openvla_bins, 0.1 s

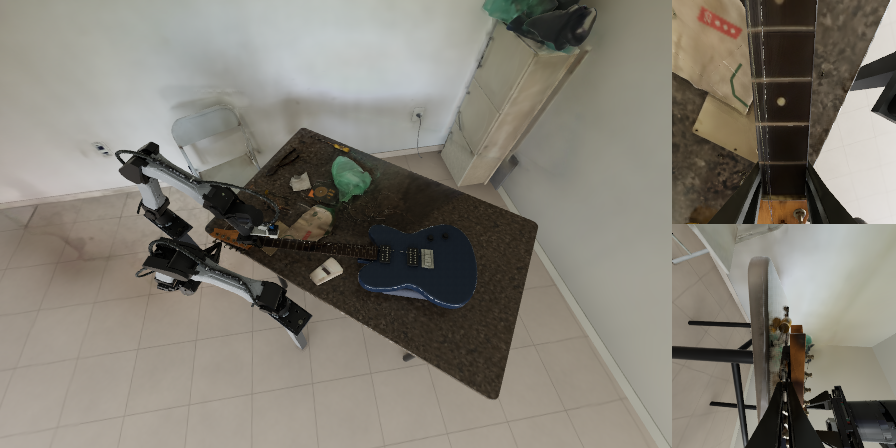R -455 83 1084, 35 -75 56, 1 -59 -81, 6. L -281 64 1048, 32 54 78, -15 84 -52, 40. Camera 988, 1 -53 -85

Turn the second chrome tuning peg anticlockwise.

128 128 128 116 153 109 0 128 128 128 128 128 128 83
